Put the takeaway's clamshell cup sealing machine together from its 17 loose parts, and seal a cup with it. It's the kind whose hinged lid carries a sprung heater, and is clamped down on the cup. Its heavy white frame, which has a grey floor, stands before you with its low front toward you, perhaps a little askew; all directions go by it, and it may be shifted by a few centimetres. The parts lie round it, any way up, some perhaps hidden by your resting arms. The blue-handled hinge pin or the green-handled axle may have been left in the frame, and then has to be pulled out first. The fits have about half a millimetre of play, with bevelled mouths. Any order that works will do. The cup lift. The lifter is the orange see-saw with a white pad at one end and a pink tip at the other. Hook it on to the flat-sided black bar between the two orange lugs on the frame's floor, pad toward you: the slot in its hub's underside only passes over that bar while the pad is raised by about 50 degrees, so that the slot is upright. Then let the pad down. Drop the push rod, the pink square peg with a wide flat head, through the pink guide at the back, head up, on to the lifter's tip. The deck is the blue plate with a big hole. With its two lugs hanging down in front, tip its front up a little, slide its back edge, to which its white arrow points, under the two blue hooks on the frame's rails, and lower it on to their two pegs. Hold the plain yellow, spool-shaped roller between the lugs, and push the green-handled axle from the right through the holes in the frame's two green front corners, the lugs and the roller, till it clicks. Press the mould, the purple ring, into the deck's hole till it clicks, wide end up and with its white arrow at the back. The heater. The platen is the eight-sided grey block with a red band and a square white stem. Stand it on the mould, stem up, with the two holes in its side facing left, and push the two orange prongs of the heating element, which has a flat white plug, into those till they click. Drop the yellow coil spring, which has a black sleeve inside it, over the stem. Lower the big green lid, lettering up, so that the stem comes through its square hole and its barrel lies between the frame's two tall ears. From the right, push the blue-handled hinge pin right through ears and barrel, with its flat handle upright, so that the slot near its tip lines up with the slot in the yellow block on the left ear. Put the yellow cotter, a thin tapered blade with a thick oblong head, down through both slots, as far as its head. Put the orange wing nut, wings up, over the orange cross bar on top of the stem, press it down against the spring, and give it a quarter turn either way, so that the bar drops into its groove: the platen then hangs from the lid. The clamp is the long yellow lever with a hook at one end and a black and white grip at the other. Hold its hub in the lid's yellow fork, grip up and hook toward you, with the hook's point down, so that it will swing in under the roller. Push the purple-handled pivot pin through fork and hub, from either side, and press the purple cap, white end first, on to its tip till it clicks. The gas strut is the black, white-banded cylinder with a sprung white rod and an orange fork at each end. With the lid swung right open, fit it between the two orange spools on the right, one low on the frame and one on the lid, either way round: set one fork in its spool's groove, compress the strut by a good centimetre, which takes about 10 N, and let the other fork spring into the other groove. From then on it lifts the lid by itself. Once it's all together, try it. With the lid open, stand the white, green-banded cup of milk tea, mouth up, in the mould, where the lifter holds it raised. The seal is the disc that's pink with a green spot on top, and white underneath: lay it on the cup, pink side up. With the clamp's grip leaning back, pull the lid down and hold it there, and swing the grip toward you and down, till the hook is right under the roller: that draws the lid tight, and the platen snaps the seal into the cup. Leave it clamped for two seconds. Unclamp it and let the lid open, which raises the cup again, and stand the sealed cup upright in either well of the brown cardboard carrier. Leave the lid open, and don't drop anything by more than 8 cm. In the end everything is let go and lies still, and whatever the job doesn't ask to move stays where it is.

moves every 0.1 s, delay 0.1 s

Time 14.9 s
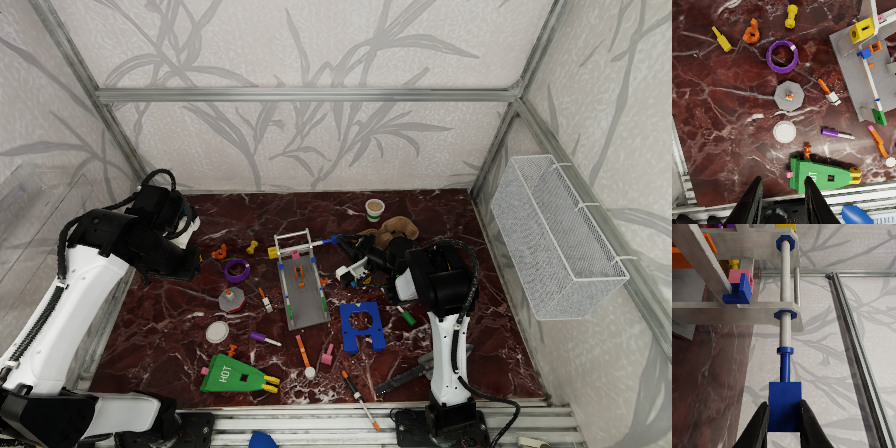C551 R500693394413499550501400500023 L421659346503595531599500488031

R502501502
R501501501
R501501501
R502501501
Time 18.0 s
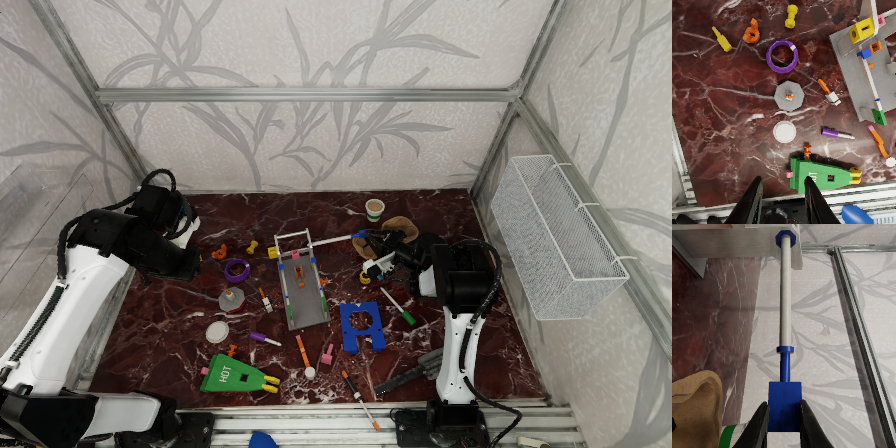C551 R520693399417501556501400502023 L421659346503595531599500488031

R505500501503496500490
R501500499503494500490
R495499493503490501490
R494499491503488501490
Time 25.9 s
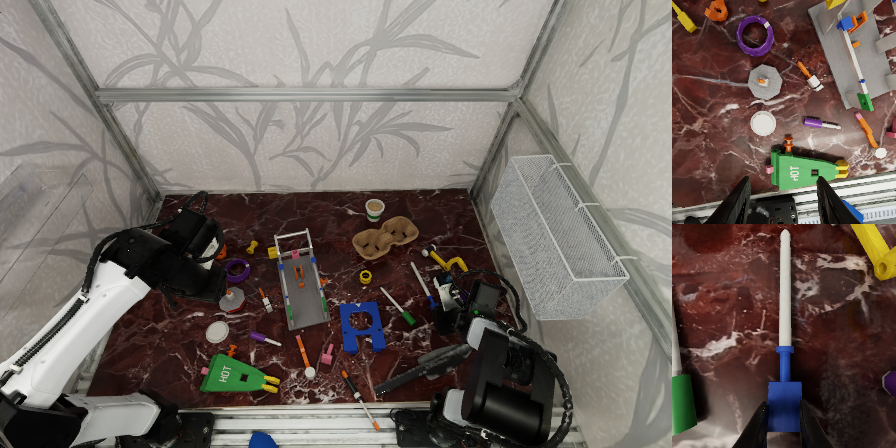C551 R569720354482579559596501528024 L433668338504596526599499486048

R501507497 L517515493501486500500
R500507495 L519517491501485500500
R500507494 L525523486500486500500
R500507494 L519520491499488501500
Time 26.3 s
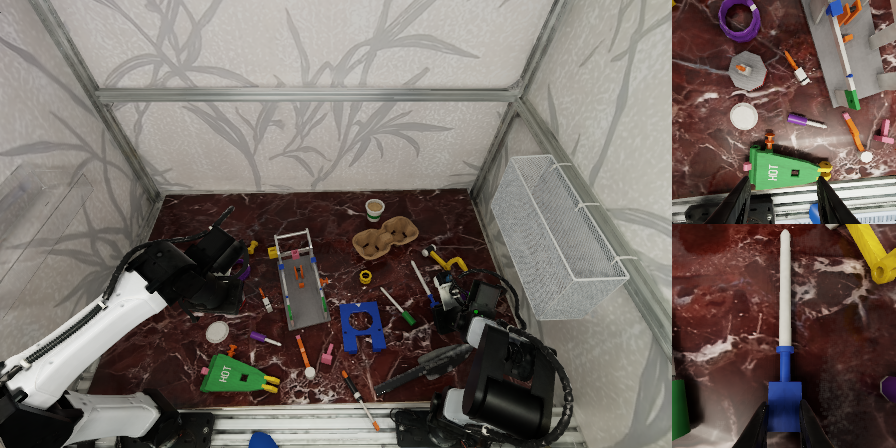C551 R569720354482579559596501528024 L440673334504596526600498493048

R500506494 L518520493499486501500
R499506494 L521522492499486502500
R499506494 L526527486499487502500
R499506494 L519522490499488502500
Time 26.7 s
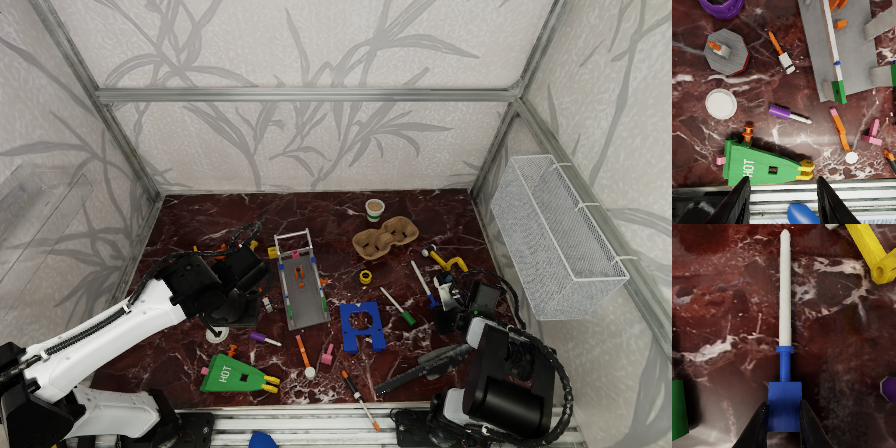C551 R569720354482578560596500528024 L450679328503597524600497501048

R499505494498501500514 L518522491500487502500
R500504494497501500512 L520522491500487502500
R499504495497501500511 L525527486499487503500
L518524490499489503500
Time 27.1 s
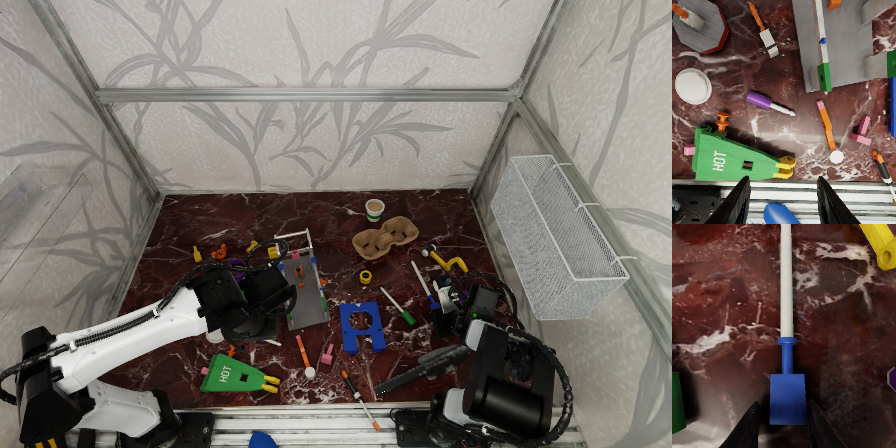C551 R569722353483580558596500527035 L459685323501598522600497508048

R500497502 L517524490499488503500
R500497502 L518524489500487502500
R500497502 L523528486499487503500
R499497502 L518523489500490503500
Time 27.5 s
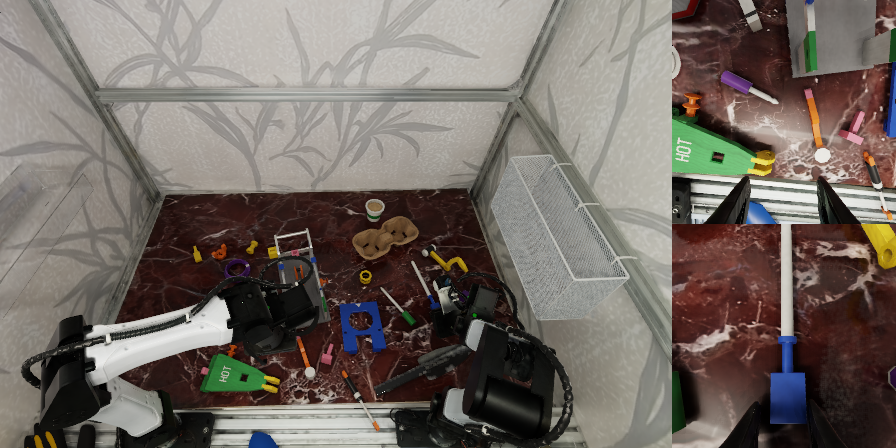C551 R569722352484580558596500527035 L466691319500598520599497516048

R501493498 L518523491500489503500
R502488495 L521522490500488501500
R502484492 L526526487499488502500
R502484496 L521520491499490501500
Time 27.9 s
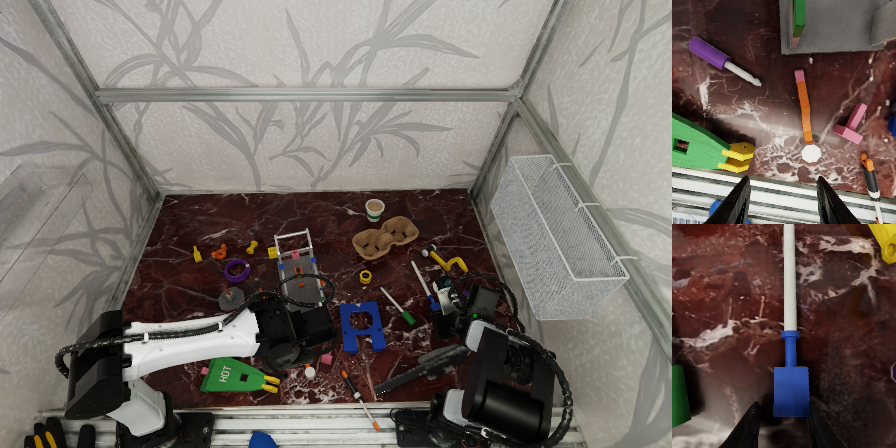C551 R569722351483581557596501527035 L475700314497598517597499524048

R503480496503499501500 L521521492499488500500
R503476496503499501500 L521524491498486500500
R502475499504498501500 L517522491498488501500
R493464508509493503500 L510516493498491501500
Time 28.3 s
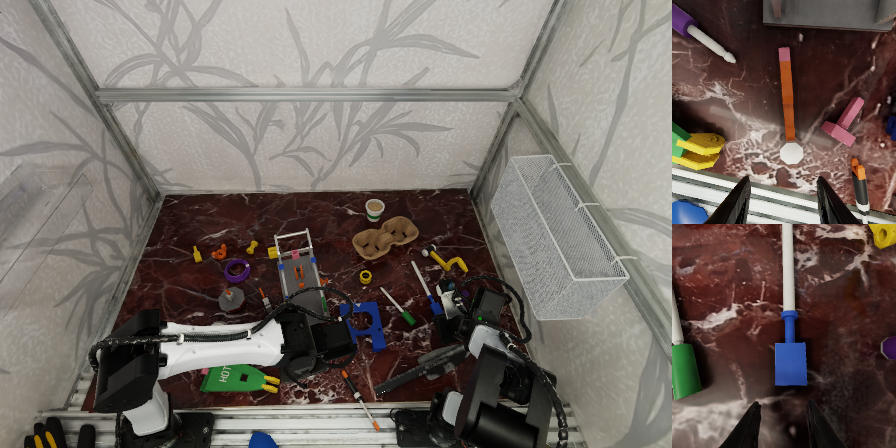C551 R570719347485582555597501526035 L482708311496599516594499533048

R485457514512488505500 L502506498499494501500
R485460515512489506500 L499501500499496501500
R481456518513488506500 L498501499499497502500
R476455518513488507500 L497501499499498503500
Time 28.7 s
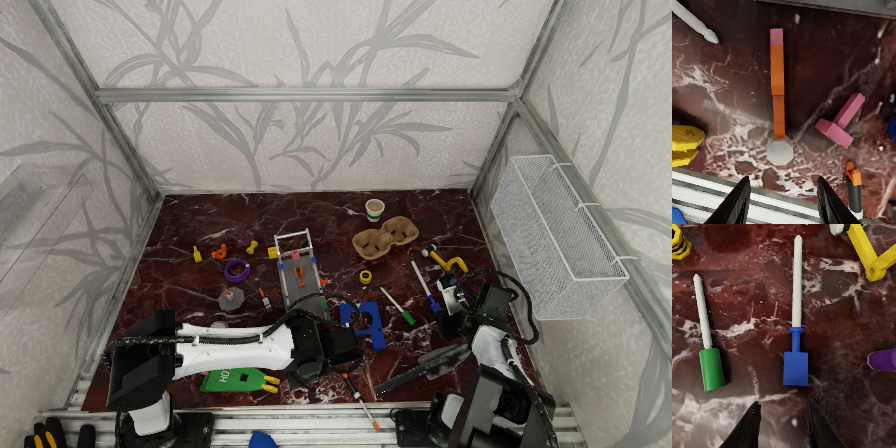C551 R568712347481579558595500531035 L484710310497599516593497537048

R473450520514487507500 L497501500499498503500
R470445521515487507500 L496501499499499503500
R470443519515487508500 L494502499499499504500
R470444516514488508500 L494502499499500503500
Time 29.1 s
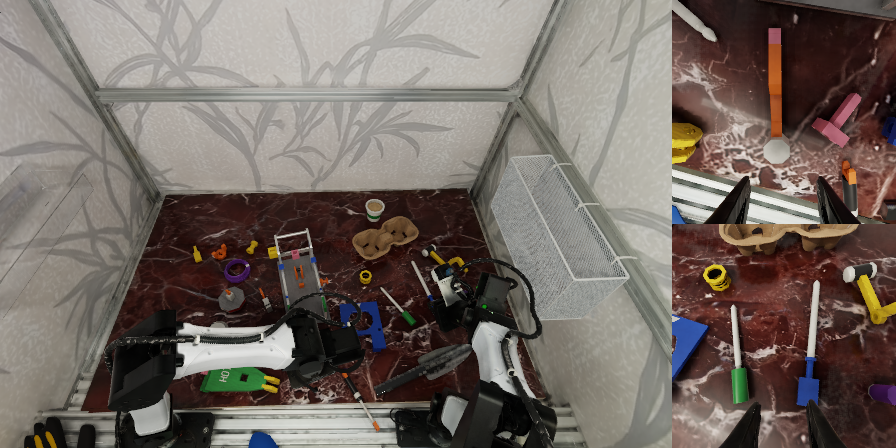C551 R563703351472574561591501540035 L485710310497599515592497539048

R470444512514488509500 L496502500
R470447509513488509500
R473451507512489509500
R476456506511490508500
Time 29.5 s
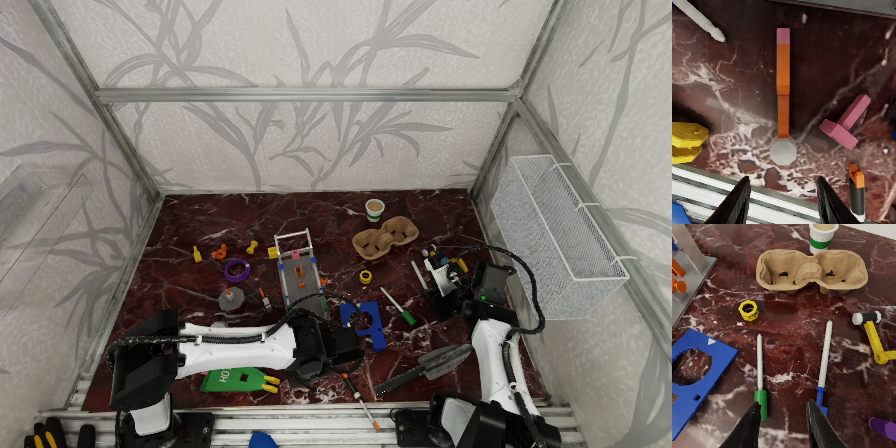C551 R555690354462566564586500551035 L484710310494599515592500539048

R481463505509492507500
R482466504510492507500
R483468503510492507500
R483468503511492506500
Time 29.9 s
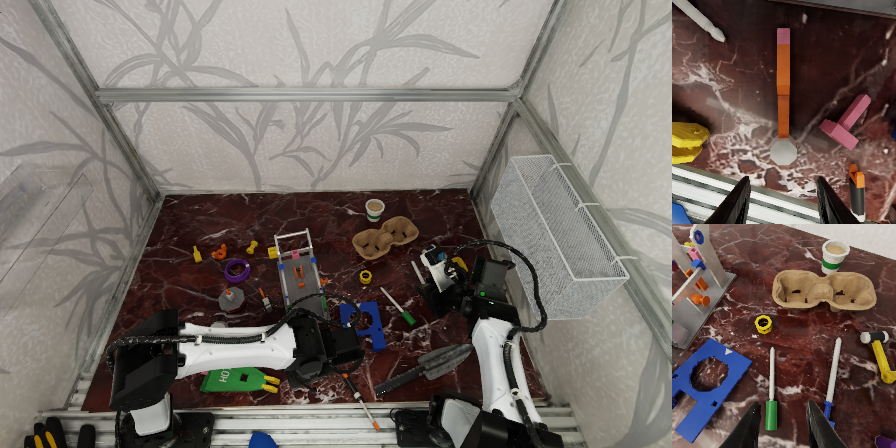C551 R551685354456563564583501556035 L484710310494599515592500539048

R483468503511492506500
R484468503511492506500
R485468504511492506500
R485468504511492505500
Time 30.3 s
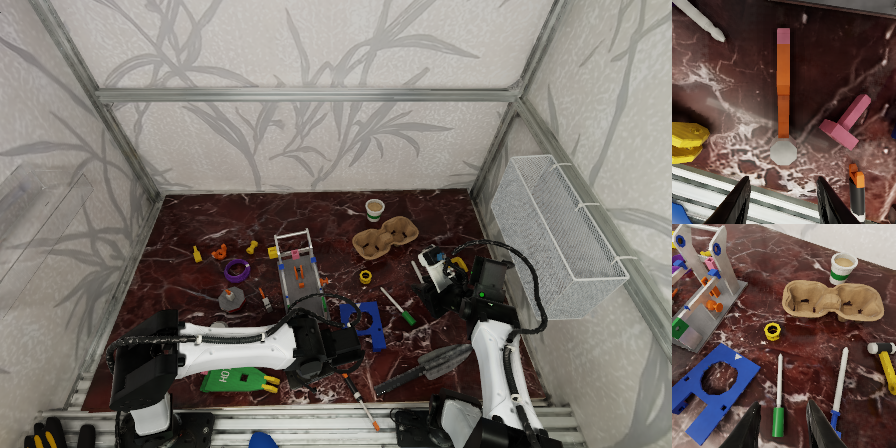C551 R549683354452560564581502559035 L484710310494599515592500539048

R486469504511492505500
R488470504511493504500
R491472505510495503500
R492473505510495503500
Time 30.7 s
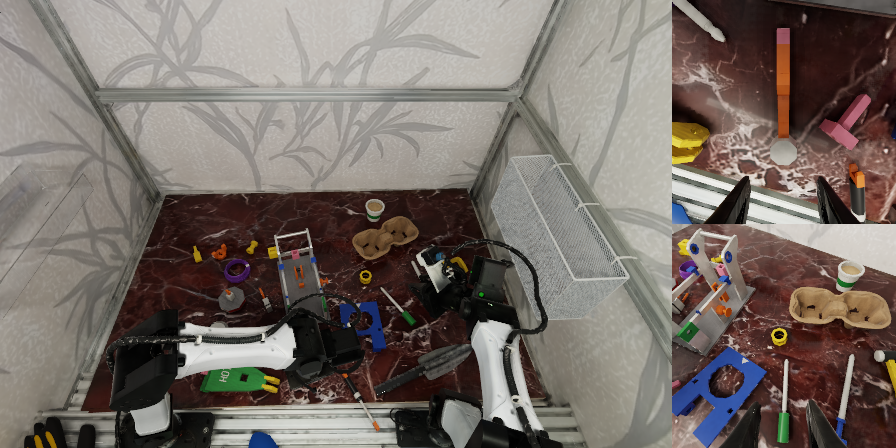C551 R547681353448557563579503561035 L484710310494599515592500539048

R493474505510496503500
R493474505510496503500
R495477505509496502500
R496483505506497501500
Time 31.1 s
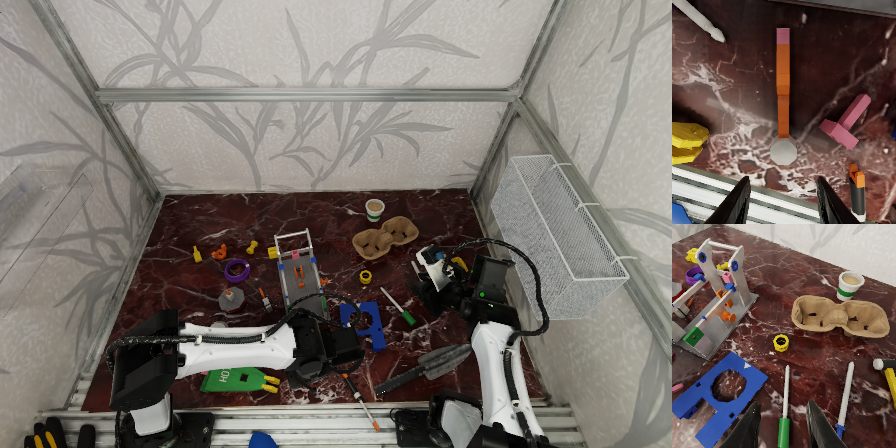C551 R545678354446554565577501563035 L484710310494599515592500539048

R498492503503499501500
hold
R500502500
R500503499
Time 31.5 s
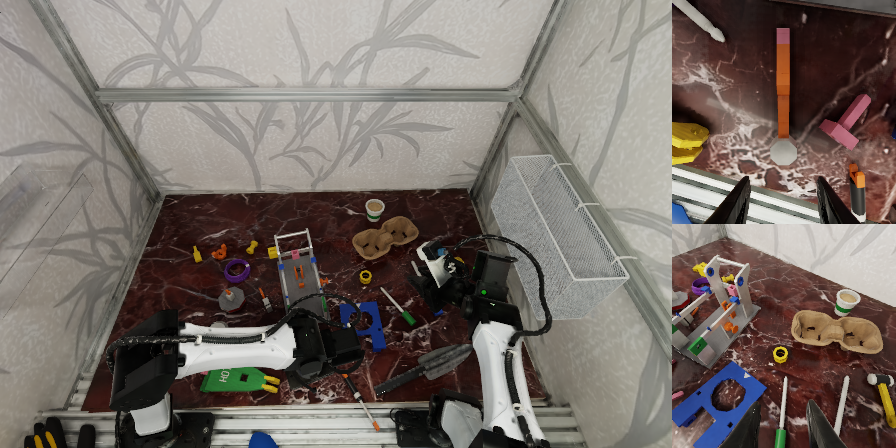C551 R545674355444550566576499565035 L484710310494599515592500539048

R500504499
R501504499
R501504499
R501504499
R501504499
R501504499
R501503499
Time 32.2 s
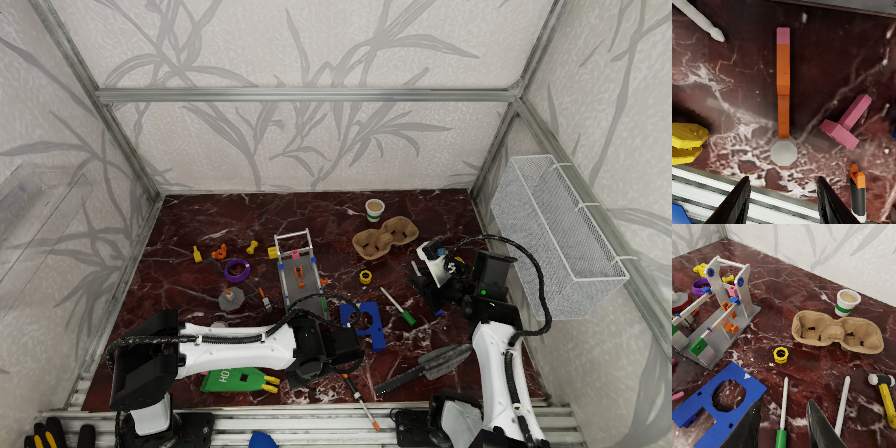C551 R544674355444550566576499565035 L484710310494599515592500539048

R501502500
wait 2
L500508501
L499516502
L499520502
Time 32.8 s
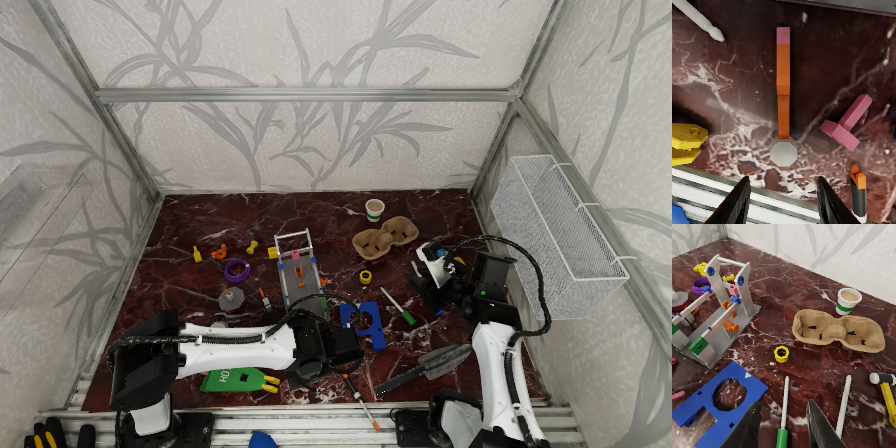C551 R544674355444550566576500565035 L484711310494599515592500539048

L501516503
L504512504
L504509505
L502510505
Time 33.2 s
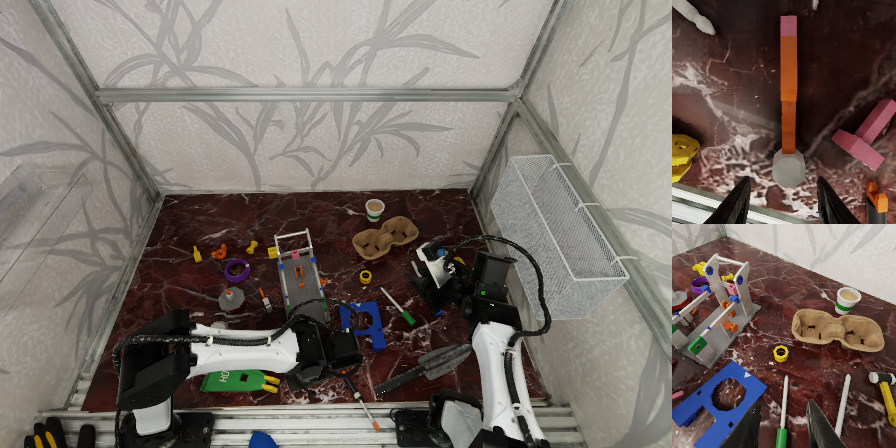C551 R545675355444550566576499565035 L483716309493599514593501538048

L501509504
L501509504
L501509505
L500509505
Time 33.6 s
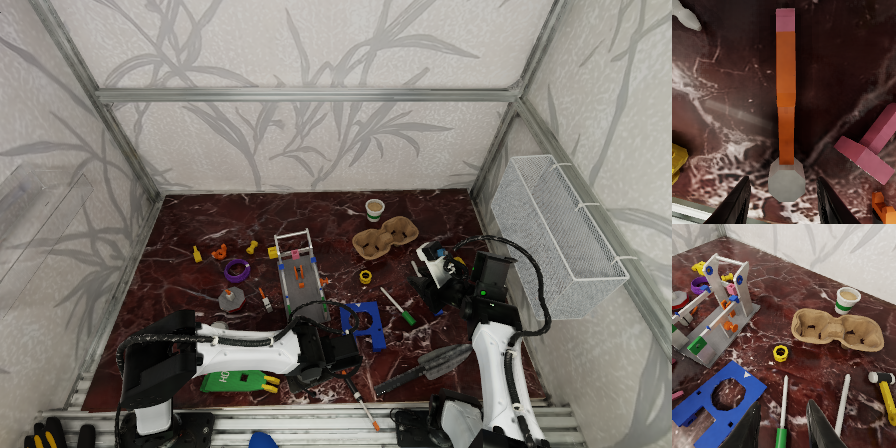C551 R545675355445550566576499564035 L483719310494599514593500538048

L500507505
L501503504
L501501503
L501501503
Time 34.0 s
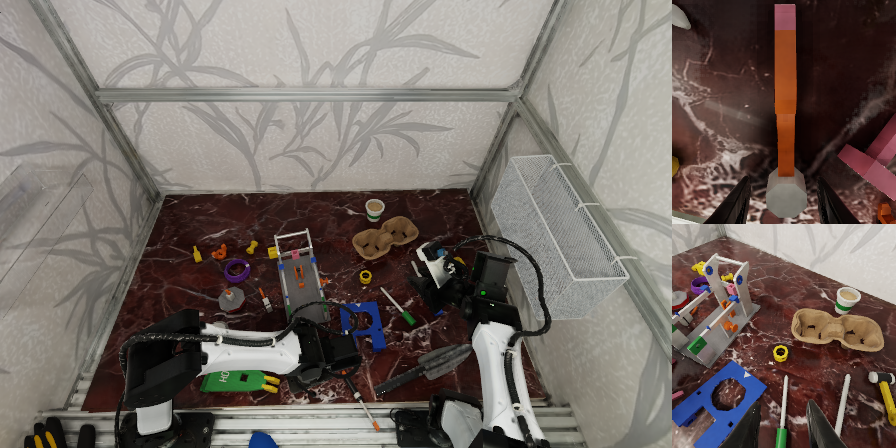C551 R545675355445550566576499564035 L483721310494599514593500538048

L500501503
L500500503
L500500503
hold
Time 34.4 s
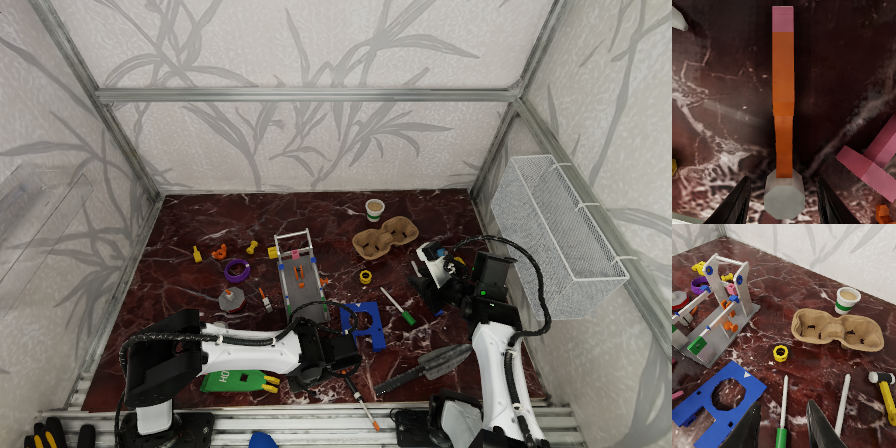C551 R545675355445550566576499564035 L483721310494599515592500538048

hold
hold
hold
L501499500501500500460
L501499500501500500460
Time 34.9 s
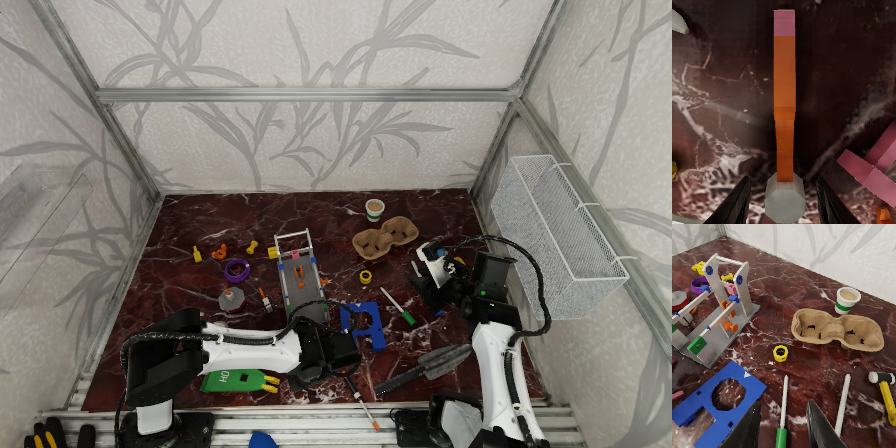C551 R545675355445550566576499564035 L483722311494599514592500538038

L501499500501500500472
L501499500501500500478
L501499500501500500478
L501499500501500500478
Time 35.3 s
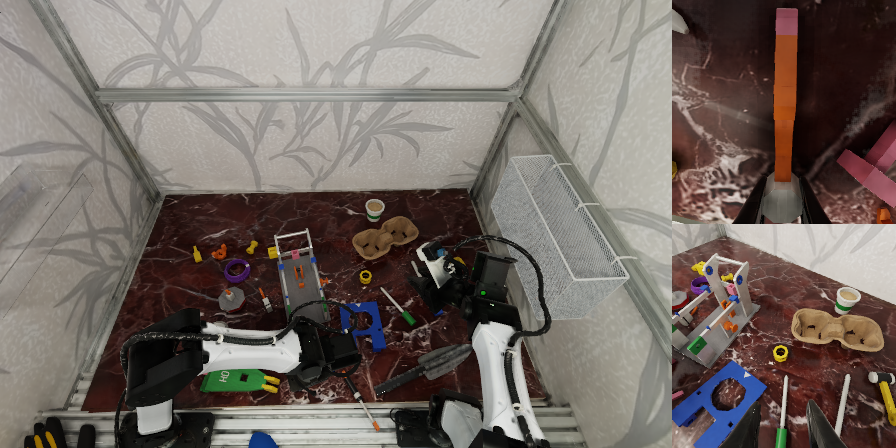C551 R545675355445550566576499564035 L483722311494599515592500538023

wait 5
L500490501
L500480501
L498468501
L495459502500498500490
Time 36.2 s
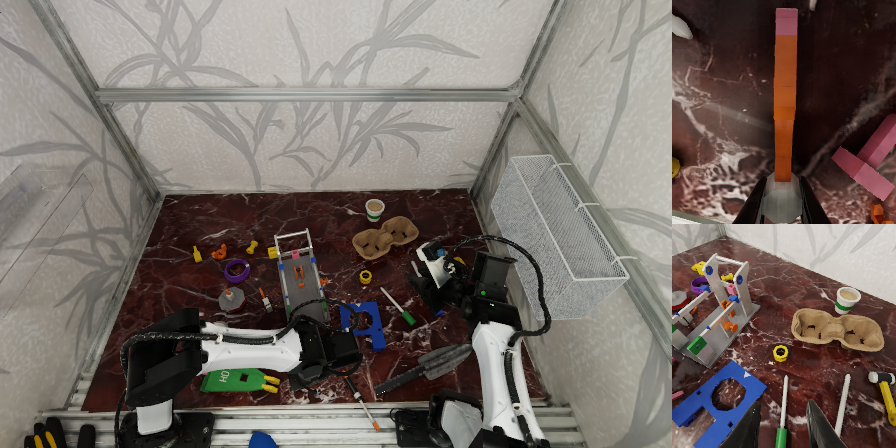C551 R545675355445550566576499564035 L484720311493599515592500538023

L487451504
L481447506500497499490
L472447510500496500490
L466449513499496501490
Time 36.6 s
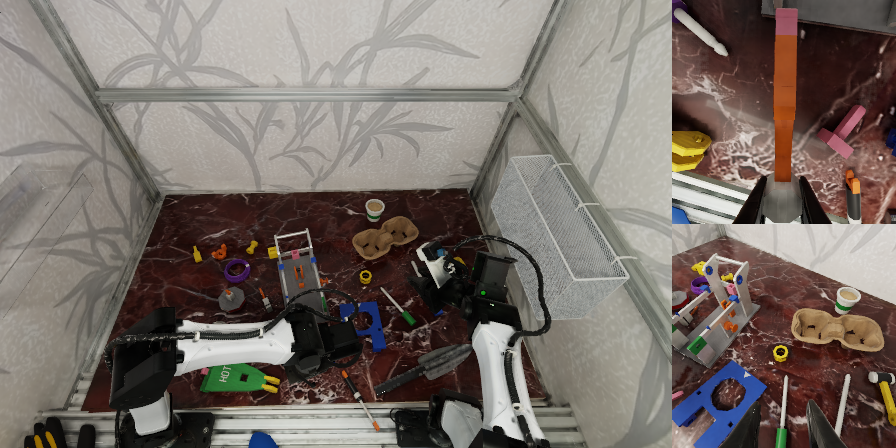C551 R545675355445550566576499564035 L482707313494599515592499540023

L457450517499496501490
L449450521499497501490
L448457520499498501490
L452465517
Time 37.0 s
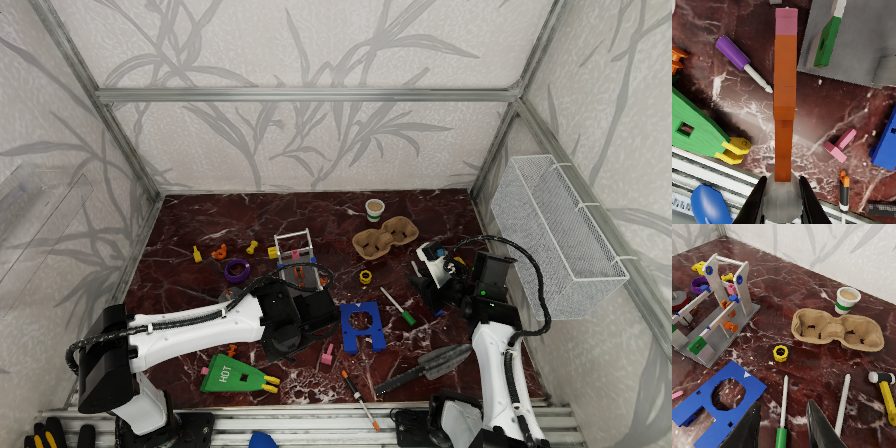C551 R545675355445550566576499564035 L471693320493599515588499547023

L456472514499501501490
L469482508
L469485509498502500490
L466487511499502500490
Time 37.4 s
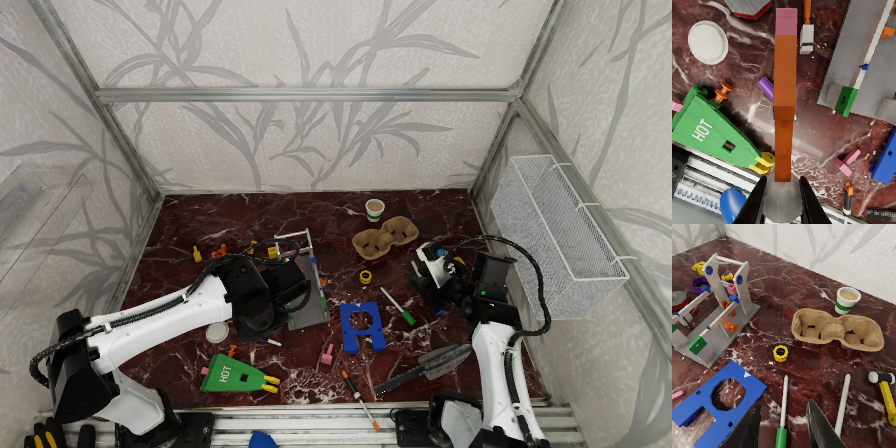C551 R545675355445550566576499564035 L459686325492599515587500550023

L460487516499501499490
L469490509
L469496507498503499490
L467501508498503499490
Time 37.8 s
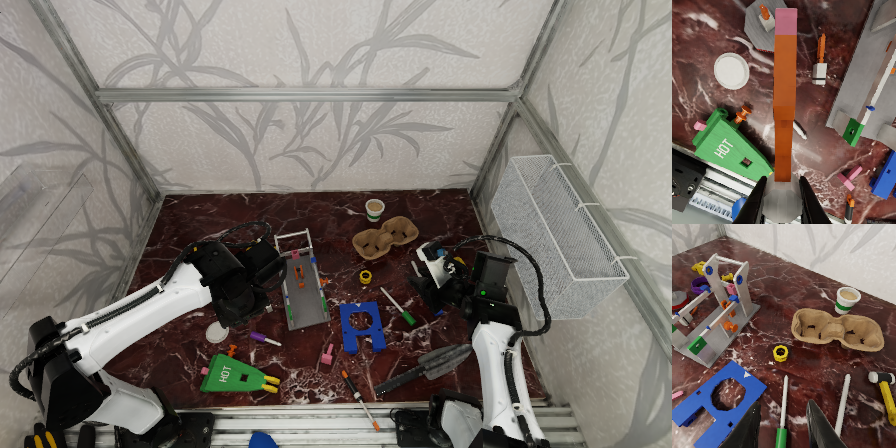C551 R545675355445550566576499564035 L448682332491598515585499552023

L460502513498501499490
L471500509499502498490
L475503509500504497490
L474507510499504497490
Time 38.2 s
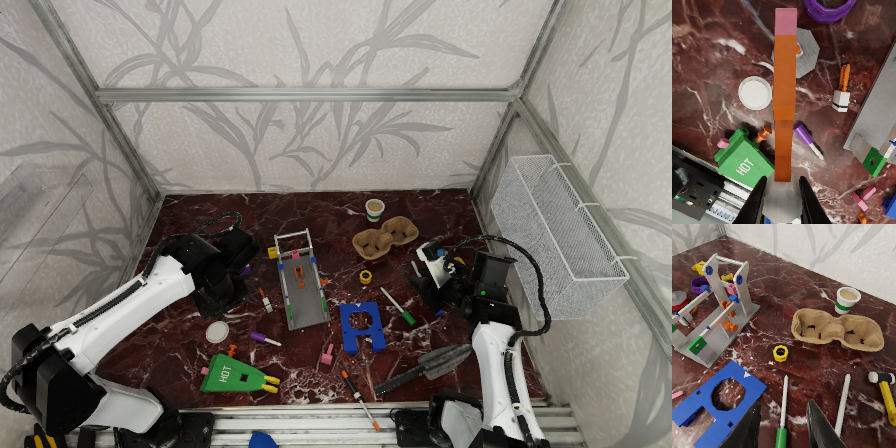C551 R545675355445550566576499564035 L436683336489599513584502555023

L467511515500502497490
L477507513501503497490
L480510513502504496490
L479513515502505496490
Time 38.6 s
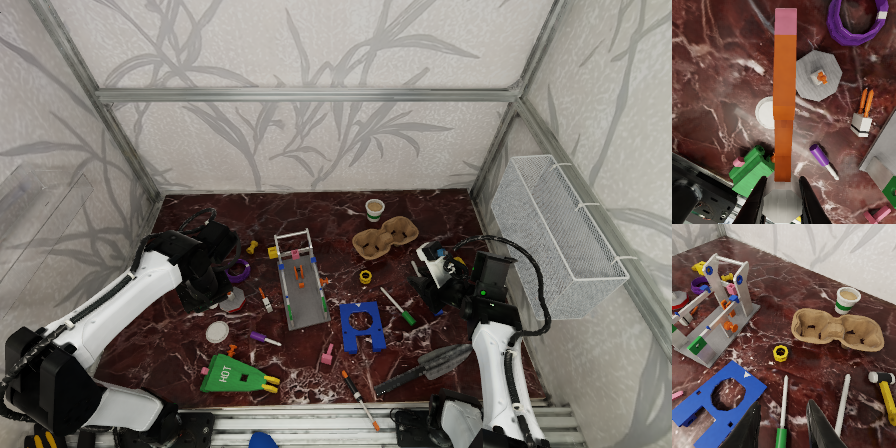C551 R545675355445550566576499564035 L426686340488599510583504556023

L472519518502503496490
L481514514502503496490
L485518515503505496490
L484524517502505496490
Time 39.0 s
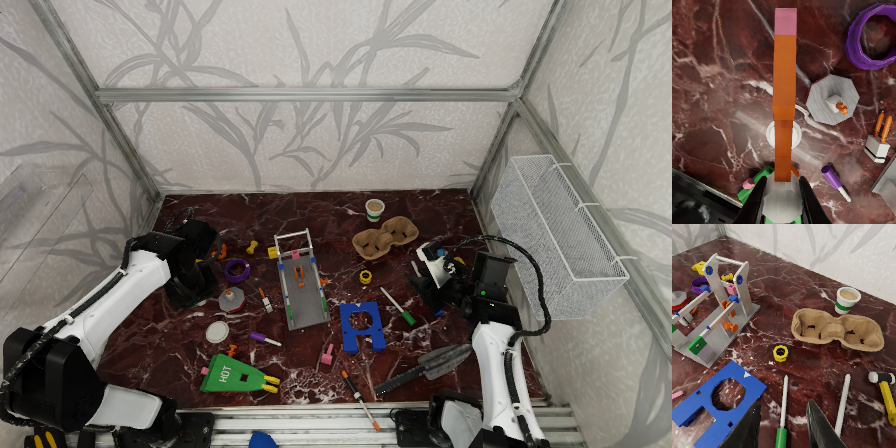C551 R545675355445550566576499564035 L417690343488599510582504557023

L477532518501504497490
L484525516502503497490
L488526516503504497490
L490526516505504496490
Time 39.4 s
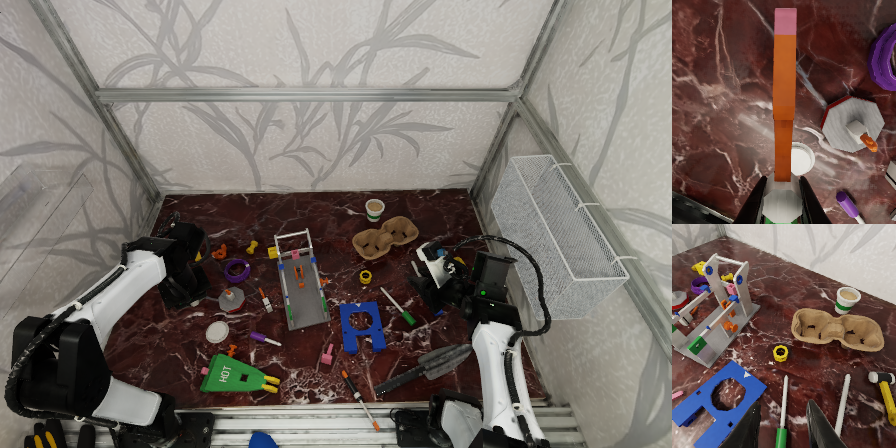C551 R545675355445550566576499564035 L409698347488599508582505557023

L488530515504504496490
L489529514503503497490
L496518513504504497490
L499515512505503497490
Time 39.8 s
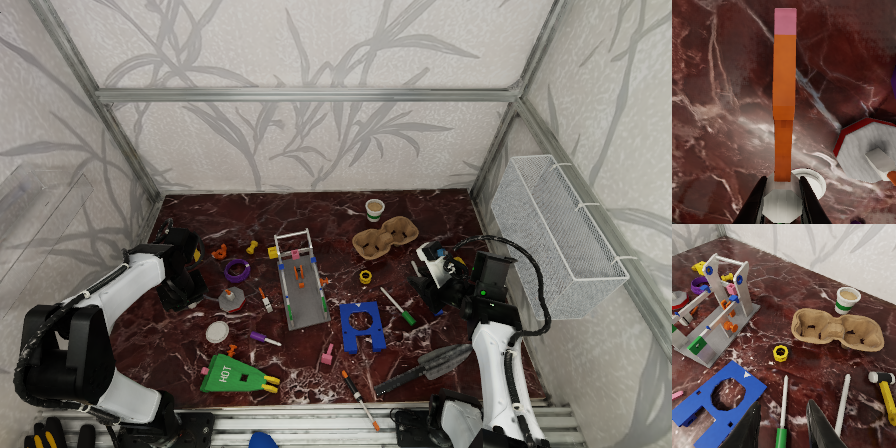C551 R545675355445550566576499564035 L405706349489599508583505556023

L500514509504503497490
L499516506503502497490
L500515505502501497490
L500513505503501497490
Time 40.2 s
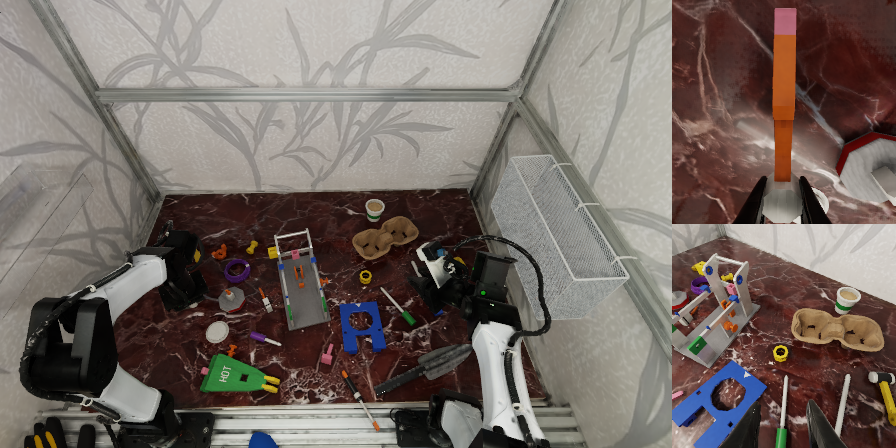C551 R545675355445550566576499564035 L403711351489599510584504555023

L500511505503501497490
L500512505503501497490
L500512504502501497490
L501510503502501497490
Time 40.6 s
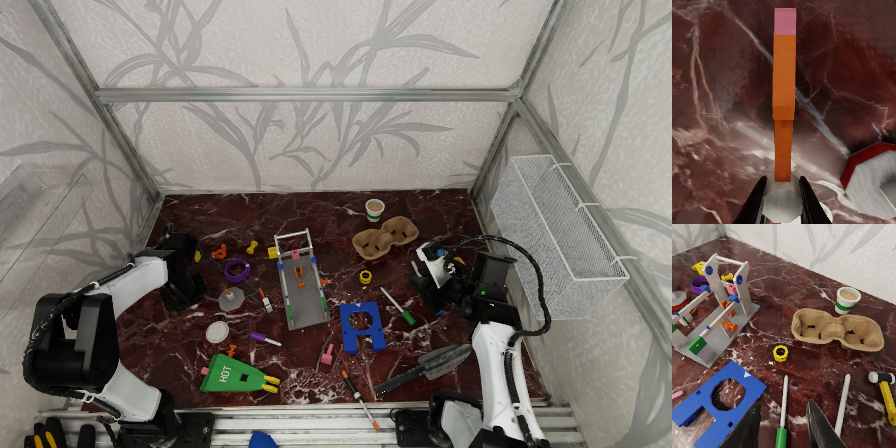C551 R545675355445550566576499564035 L402714352489599510584504555023

L502507503502501497490
L502504502502501497490
L502503502502501497490
L502503501502501497490
